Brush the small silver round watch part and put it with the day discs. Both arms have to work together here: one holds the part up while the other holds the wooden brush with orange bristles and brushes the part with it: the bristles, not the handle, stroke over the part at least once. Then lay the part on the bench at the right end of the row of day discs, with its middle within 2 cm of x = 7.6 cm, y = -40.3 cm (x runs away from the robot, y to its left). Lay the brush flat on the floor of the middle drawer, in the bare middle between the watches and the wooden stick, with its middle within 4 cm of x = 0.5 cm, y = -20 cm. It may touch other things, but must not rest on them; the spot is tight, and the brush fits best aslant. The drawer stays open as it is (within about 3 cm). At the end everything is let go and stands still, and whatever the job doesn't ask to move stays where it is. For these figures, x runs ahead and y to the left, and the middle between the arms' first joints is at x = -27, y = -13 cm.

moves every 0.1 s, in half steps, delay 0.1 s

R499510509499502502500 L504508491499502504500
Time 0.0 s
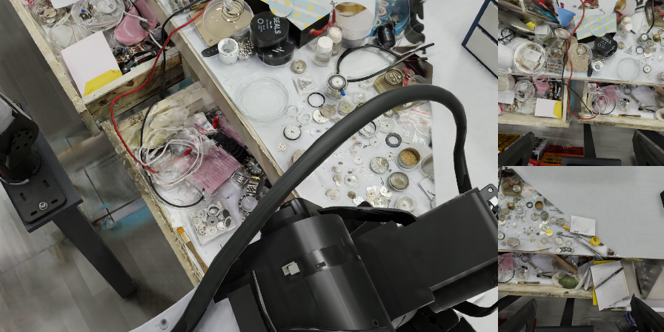C564 R535631282542587526555498417092 L456634397539589525558498418092

R500518517498502506500 L505518482497504508500
R499538536496506509488 L511538464496508517493
R502552550494510513488 L514552449494512523493
R501552547494512515494 L512548452497510522500
R504554547492516514489 L509548453497508522493
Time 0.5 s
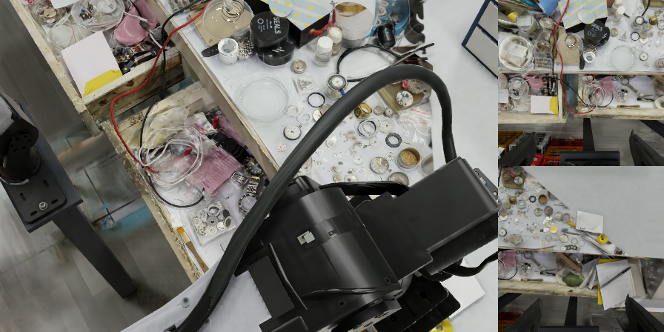C564 R534638288536590524556499417081 L459640390534592519551499414086

R504554549492518514489 L510552451497508525493
R503560556491518516494 L512558445495510528500
R504542537495516511500 L506542467498504520500
R504542537496516509489 L506544467499504522494
R502544543495516511489 L509548460498506523494
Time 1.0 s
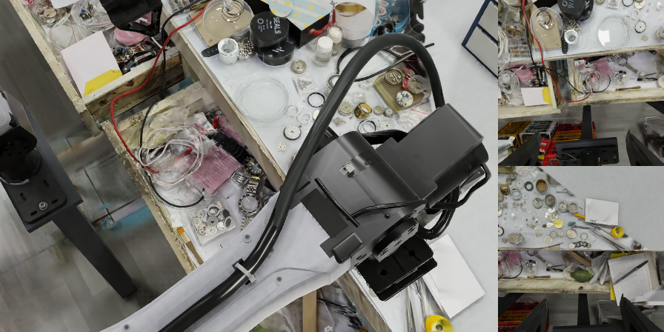C564 R534649298527595517551501414067 L462650379521597512542502409078

R500558556492514514495 L514558446497510529500
R501546540495512511500 L508544464498504520500
R501542540495512511489 L508542464499504519493
R501544547495514511489 L510544458499506522493
R501556562494514513495 L516558445498512528500
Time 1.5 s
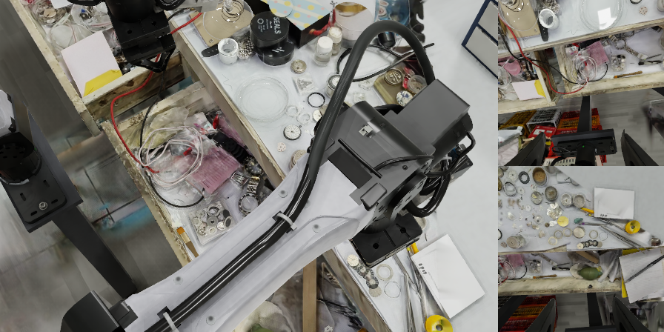C564 R533659306518598511546501411052 L464659370507599507534505406069

R505536548495512507500 L510544465498506520500
R507528549498512506489 L508544464498506520493
R510526556499512504489 L511546456498508520493
R508540569499512509495 L516558443496514527500
R505530552498510506500 L509544460496508519500
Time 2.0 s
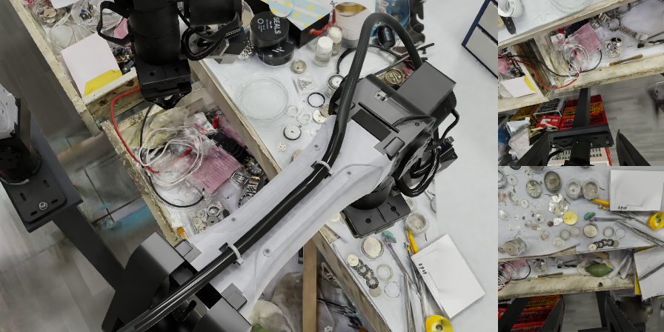C564 R533671315509600503541499409039 L467669360491600504524506403060

R505526552500510507491 L512542459497508518493
R506524558503510507491 L516546450495508518493
R503534566500510510495 L520558436493512524500
R497528549500508510500 L518542454494508515500
R497514539501508506500 L523536453494508513494
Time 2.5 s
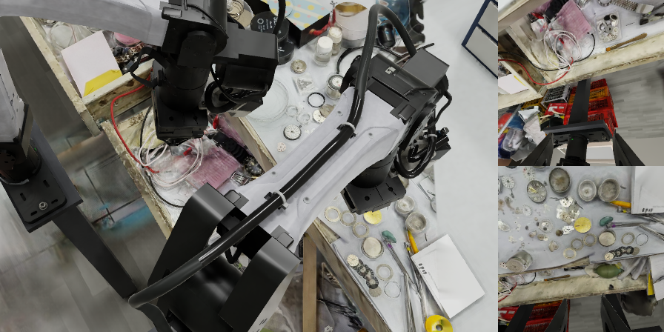C564 R534680324502600499536498407030 L469680351474596504514508401054

R498502530503506502500 L530538447492508511494
R499502533503506502500 L532552434490512518500
R498504528 L523538450491508513500
R497502522 L526540452493506510495
R497496518 L529546452493506507495
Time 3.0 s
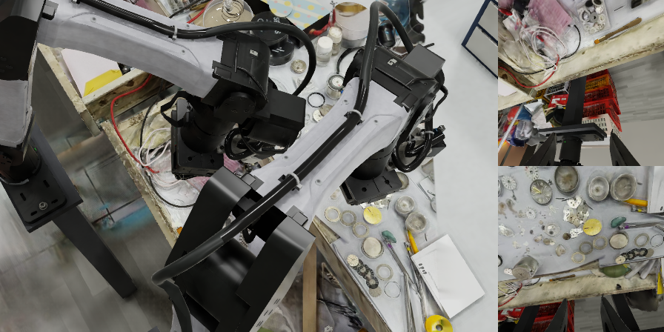C564 R533683327499600498533498406030 L472690342462592503506506400047

R498492516 L530562443493508510500
R498492516 L522548454494504508500
R498492516 L523550460495502504500
R498494513 L525556461
R500498507 L525572457494500501500
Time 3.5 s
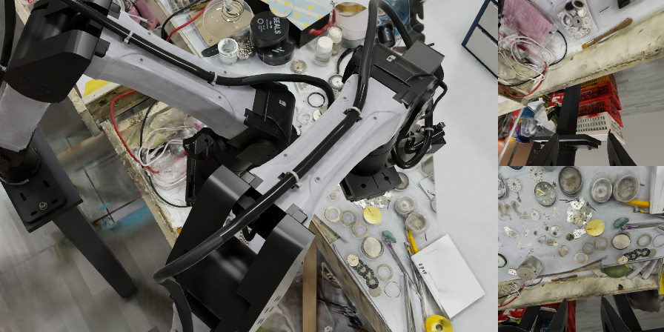C564 R533682329499600499533499406030 L475701335456590503501504400044

L513554465
L513558468
L519564467
L518576464
L512558469
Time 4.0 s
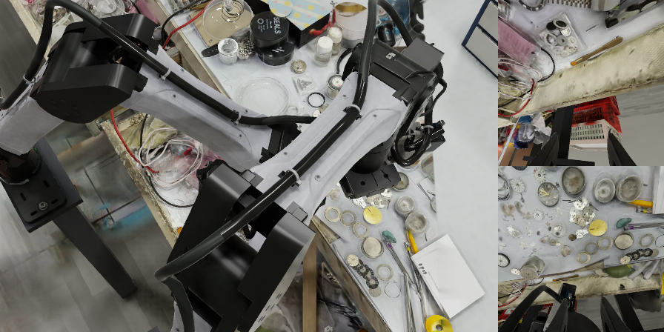C564 R533682329499600499533500406030 L478715329456590502500502400044

L511548474
L517544473
L517544473
L513540475
L513532478
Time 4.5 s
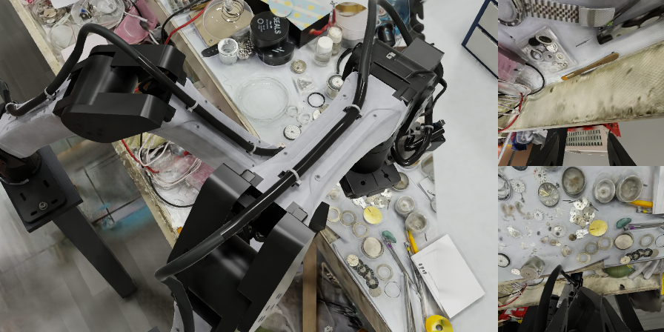C564 R533682329499600499533500406030 L479725326455589502500502400044

L514526480
L511518481
L510516482
L511518481
L513520482
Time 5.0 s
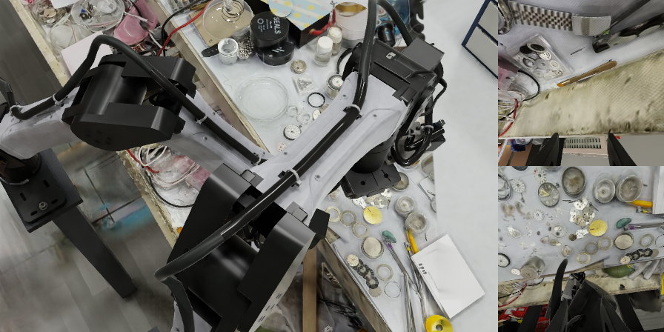C564 R533682329499600499533500406030 L480729325454589502501503400044

L511522481
L510518482
L509512484
L509508487
L509506487
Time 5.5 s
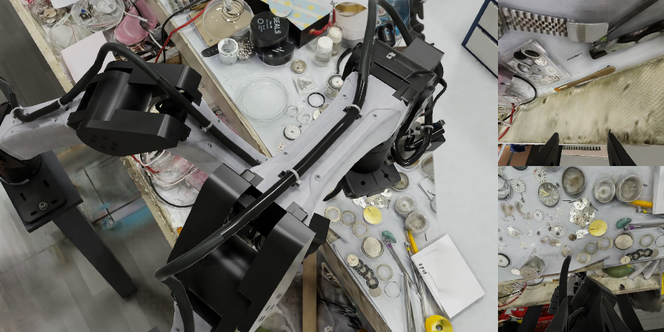C564 R533682329499600499533500406030 L480732324454589502501503400044

L509506487
L505504489
L503502492
L502502497
hold
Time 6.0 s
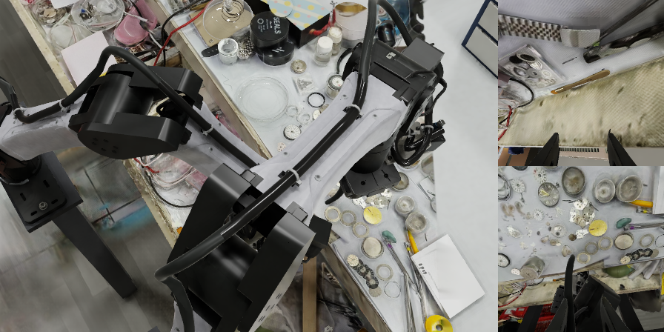C564 R533682329499600499533500406030 L481733322455589501501502400044

hold
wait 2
L498504496
L495508494501498498500
L489520485501492498500
L476530478501488498500
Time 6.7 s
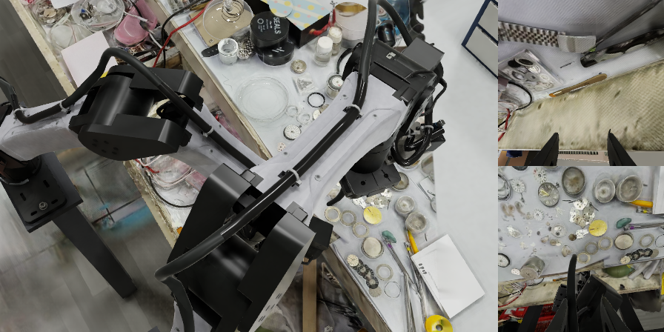C564 R533682329499600499533500406030 L483734321458591500502501400044

L467552484502488504500
L465564490503490507500
L470552498504494508500
L472544505503496510500
L478538504503498507500
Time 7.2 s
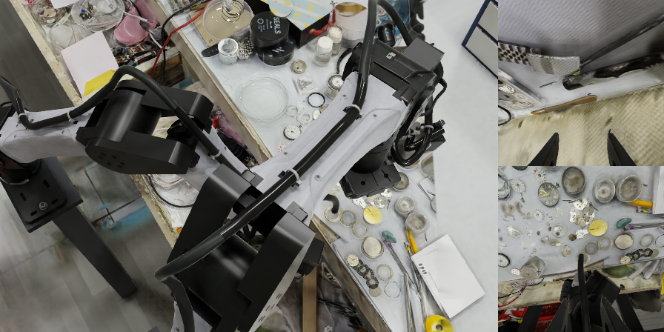C564 R533682329499600499533500406030 L481744318460591498507501400044

L482540505
L485534504
L488522504
L490518503
L494516501
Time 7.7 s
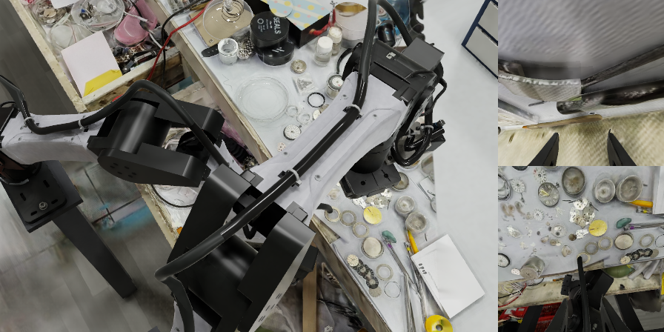C564 R533682329499600499533500406030 L479751318458591499508502400044

L494516501
L494510501
L494512501
L494514501
L494514501
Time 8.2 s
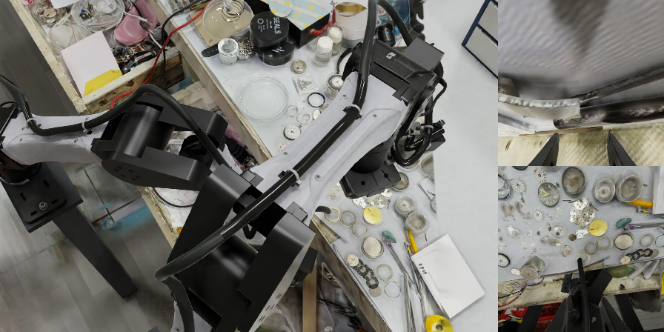C564 R533682329499600499533500406030 L479753318458591498508502400044

L494510501
L494506501
L494504501
L494504501
L494504501
L494504501
L494504501
L494504501
L494504501
L494504501
L494504501
L494504501
L494504501
L494504501
L494502501
L494500501500496503500
L494496501500492503500
L496492499502488501500
L494494501502488501500
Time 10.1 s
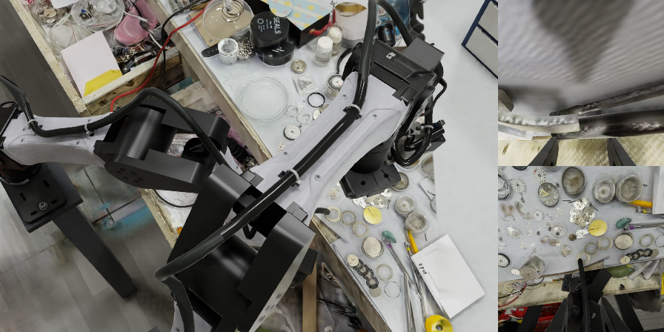C564 R533682329499600499533500406030 L479754318458591498509502400044

L492496501502488501500
L490496508502492501500
L485496514500494503500
L486494520502498501500
L486494524500504500500
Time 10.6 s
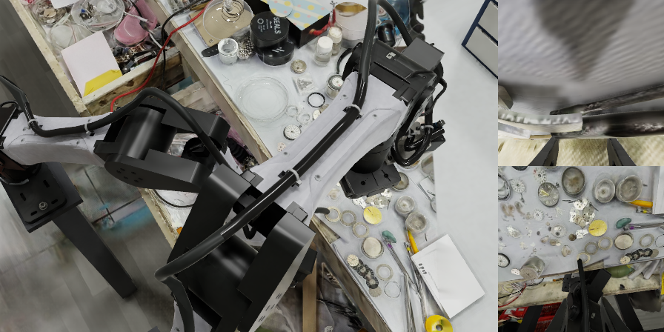C564 R533682329499600499533500406030 L479754318458591497513502401044

L489494529501510498500
L493494531502516497500
L496494534503522495500
L498494538505524493500
L499494543506526495500
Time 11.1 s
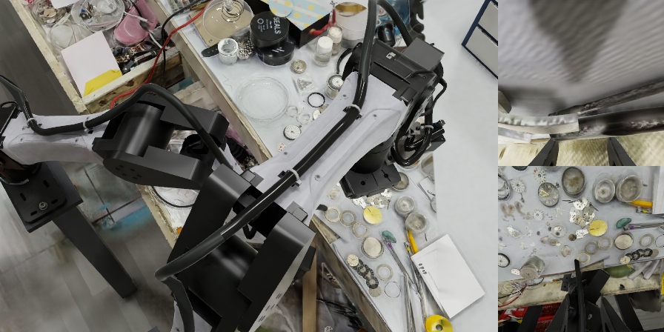C564 R533682329499600499533500406030 L479755318460591495508499400044

L502494546507528493500
L501494544507526493500
L501494544509522494500
L500494542511518495500
L501494540510514497500
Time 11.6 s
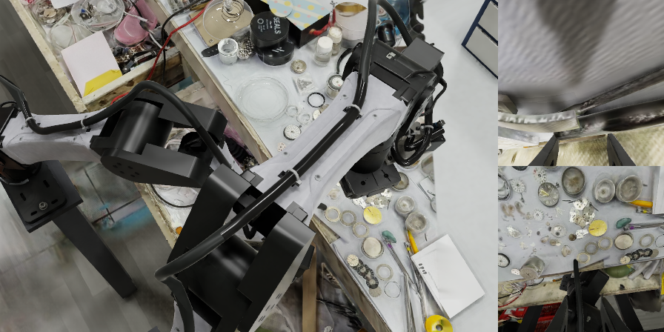C564 R533682329499600499533500406030 L479755319461592498499497400043

L500494539510512497500
L501494537511510495500
L501494537511510495500
L501494537510508497500
L501494537510508497500
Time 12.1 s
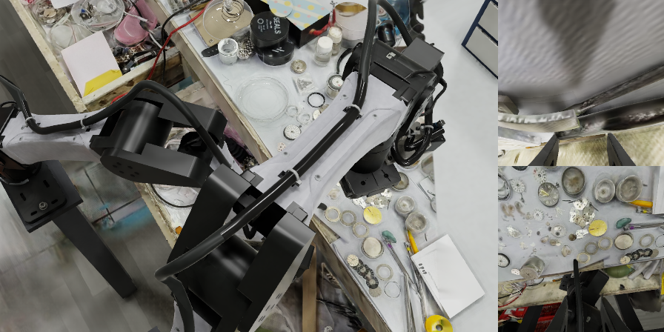C564 R533682329499600499533500406030 L479755319462592498497497400043

L501496537510508497500
L501494537510508497500
L499494536510508497500
L501494537510508497500
L501494537510508497500
L501494537510508497500
L500494534511506498500
L500494532511504498500
L499494526510500500500
L499496519512496501500
L498496513512492504500
L499494509511488505500
L501494506509488504500
L500494500508488503500
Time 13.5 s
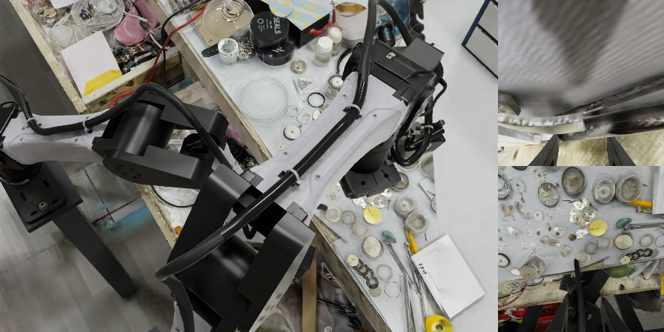C564 R533682329499600499533500406030 L479755320459591499501499400043

L499494494505486503500
L501494496505490503500
L501494496503492502500
L501494496
L501494496
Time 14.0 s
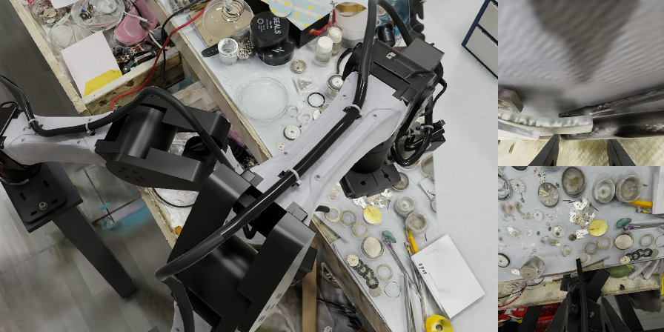C564 R533682329499600499533500406030 L479754320457590500507503400043

L502494497
L502494497
L502494497
L503494500
L504494501
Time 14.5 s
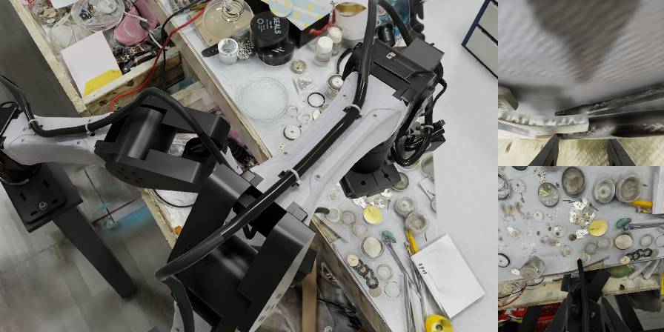C564 R533682329499600499533500406030 L478754319457590499508503400043

L504494501
L504494501
L504494501
L504496501
L504496501
L504496501
L504496501
L503496502
L503496502
L500496507
L498496510
L494496513
L490496515
L489496519501504498500
L489496522501506498500
L495496521501514496500
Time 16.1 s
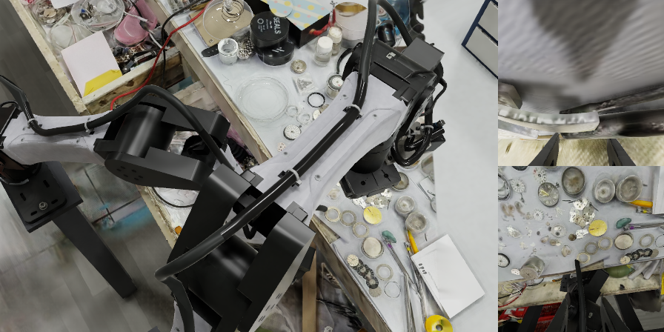C564 R533682329499600499533500406030 L478754320457590499508503400043

L499496522501520496500
L504496522502522494493
L506496523502524494493
L507496522502520494495
L509494521505516493500
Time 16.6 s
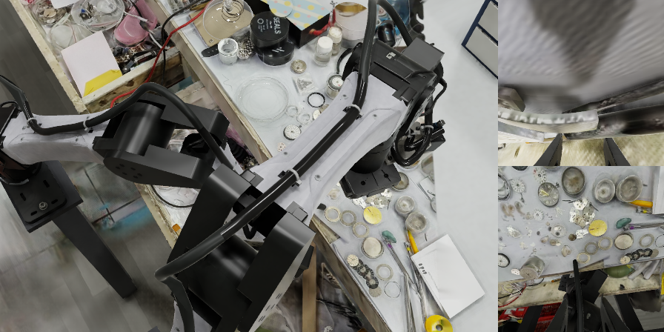C564 R533682329499600499533500406030 L478755321458591501500501400037

L508494520505512493500
L507494517505508493500
L506494516506506495500
L506494516505506496500
L506494516503506495500
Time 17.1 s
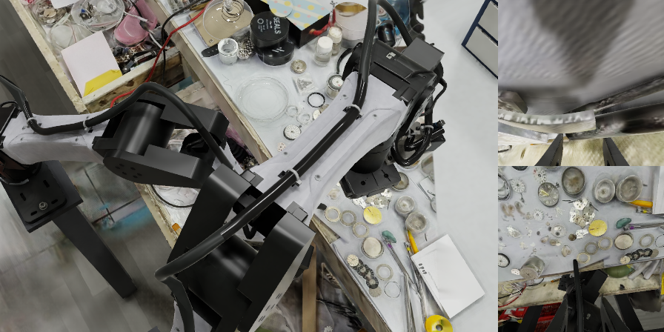C564 R533682329499600499533500406030 L478755322459591502496501400036

L505496513503504495500
L504496508
L504496505
L503498500
hold
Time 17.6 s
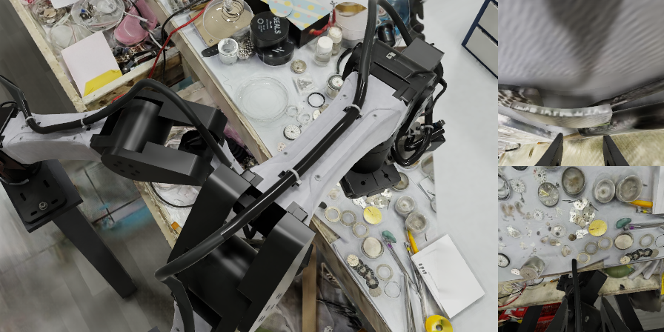C564 R533682329499600499533500406030 L479754324461592505493503400036

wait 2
L498500499
L497500498
L493500500499506502500
L490500503499510502500
L490500508496518502493
L490500510497526500493
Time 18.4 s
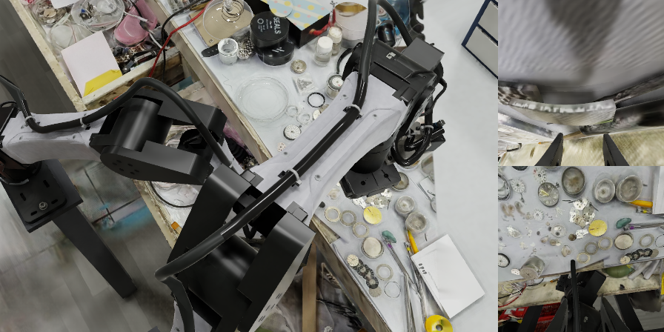C564 R533682329499600499533500406030 L478754324461592506491502400034

L499500512497528498494
L506500512498530496500
L512500511497534493495
L512500511496538492500
L510500510494542491494
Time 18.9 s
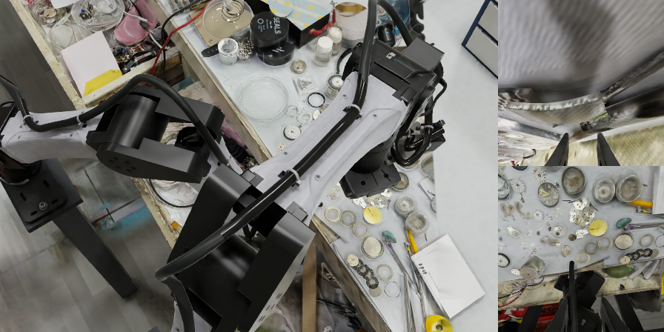C564 R533682329499600499533500406030 L479754326465593509475500403024

L509500509495542489500
L505500506497536493500
L501500506498528496500
L499500504500518497500
L499500502501512498500
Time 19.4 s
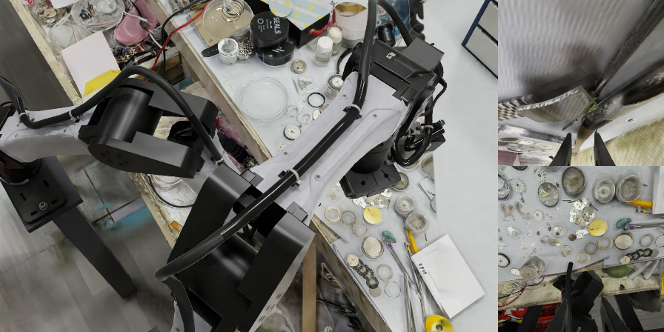C564 R533682329499600499533500406030 L480754327472595511456498410019

L497500500503508500500
L498502499502506501500
hold
hold
hold
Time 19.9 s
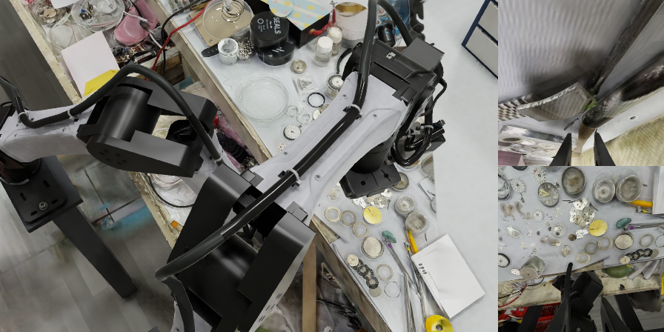C564 R533682329499600499533500406030 L481754328473596512453498412019

L501502498498504496500
L501502498495506494500
L498502499486512488500
L496500499478516482500
L494504498479516485500
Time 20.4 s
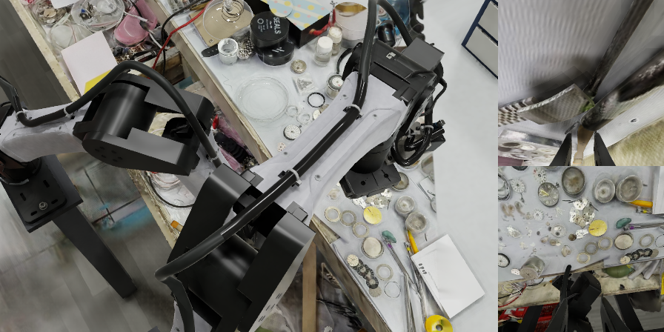C564 R533682329499600499533500406030 L481755328481598510449499414019

L490506498482512495500
L488508499487506501500
L490508498489502505500
L490508498492498504500
L490508498492498504500
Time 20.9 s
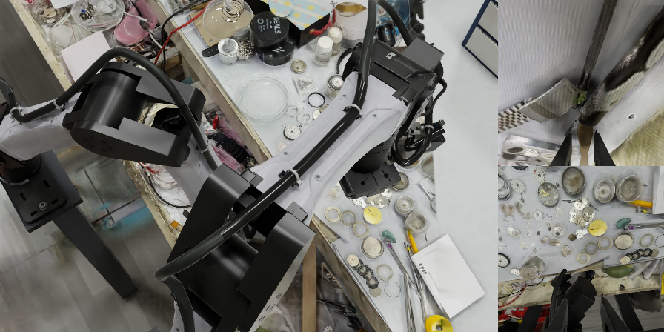C564 R533682329499600499533500406030 L482755328488599506442498419019

L490508498492496504500
L490508498492496504500
L490508498494496505500
L490508498495498504500
L490508498
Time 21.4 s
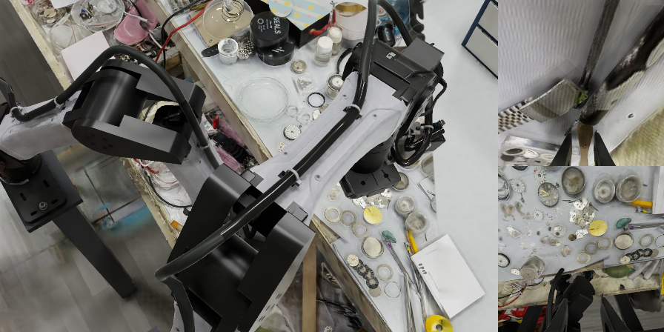C564 R533682329499600499533500406030 L482755328488599504443496418019

L490508498
L490508498
L490508498
L490508498
L490508498
L490508498
L490508498499500504495
L490508498499500504495
L490508498499500504492
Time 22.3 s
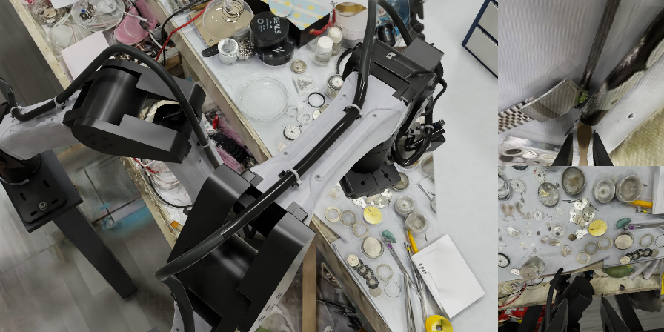C564 R533682329499600499533500406030 L482755327488599503443495418016

L490508500499500504493
L490508500499500504494
L492508501500500503495
L492508501500500503495
L492508501500500503505
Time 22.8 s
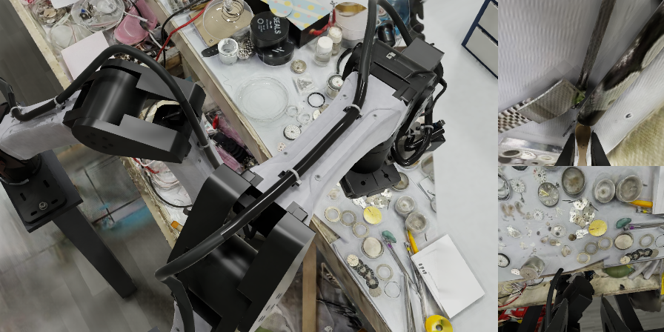C564 R533682329499600499533500406030 L482755327488599502443495418013

L492508501
L492508501
L492508501
L492506501
L492506501
L492506501
L492506501
L492506501
L492506501
L492508501
L492508501
L492506501
L493504503
L493500503
L495490504500504503500
L498480503500506503500
L501442508500506500500
L505402511501506496500
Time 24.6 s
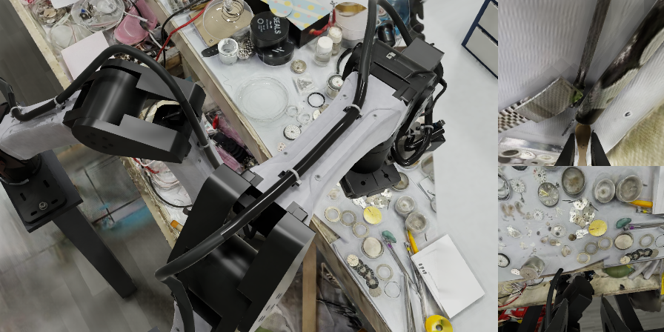C564 R533682329499600499533500406030 L481754327486599502441494419013

L514366512498502489500
L529348511498500482500
L535356510498500479500
L532368510499500480500
L526398508500500483500
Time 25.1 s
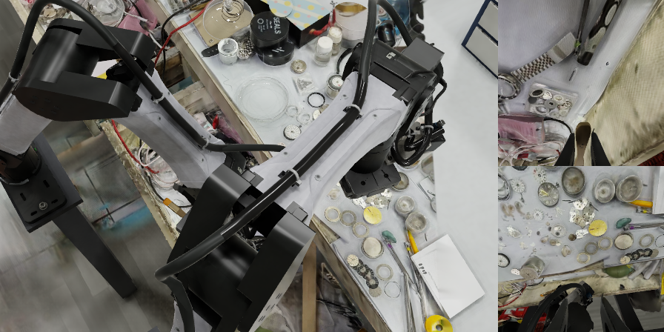C564 R533682329499600499533500406030 L479733329486599502441493420013

L524422507500500486500
L524446507500500486500
L527458507500500486500
L529460503500500486500
L529462503500500486500
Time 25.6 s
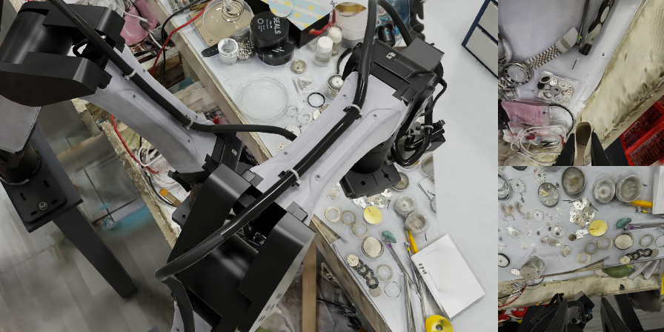C564 R533682329499600499533500406030 L479725330486599502441493420013

L529462503500500486500
L529462503500500486500
L525468503501500488500
L520480502501502491500
L512490504
L505496503
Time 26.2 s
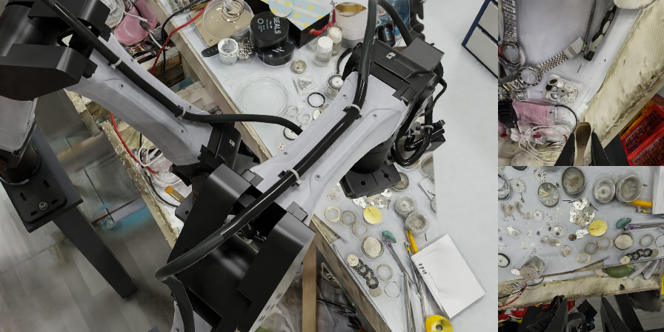C564 R533682329499600499533500406030 L482721330491600500440495420013

L503498502
L503498502
hold
hold
hold
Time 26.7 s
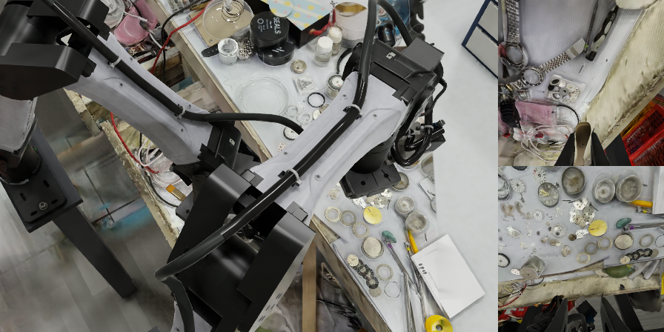C564 R533682329499600499533500406030 L482721330492600501440496420013

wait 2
L497488505500496500500
L493476510500492500500
L486452520501486498500
L482438526502480497500
L480440528502476497500
L475446536501470498500
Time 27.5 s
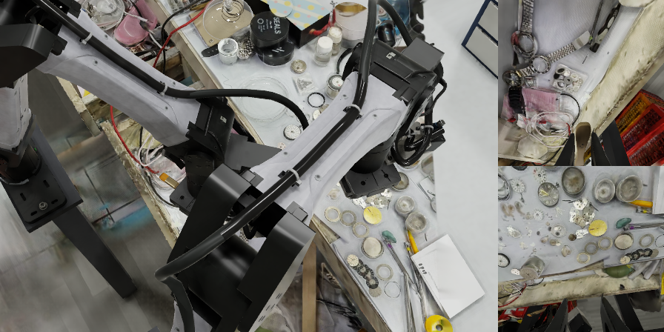C564 R533682329499600499533500406030 L481711334494600501444497417013

L463452545502462501500
L463462542502464504500
L455470547502458504500
L448478554501454508500
L455492539501464508500
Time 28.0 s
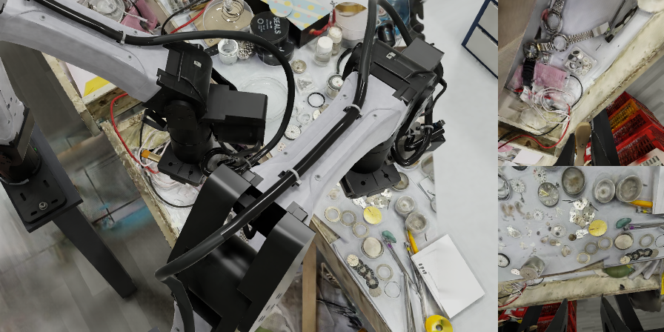C564 R533682329499600499533500406030 L476699343496600501464499407013

L457490541500462507500
L449488545499456509500
L441480556499448509500
L444478556498446506500
L446480555498446506500
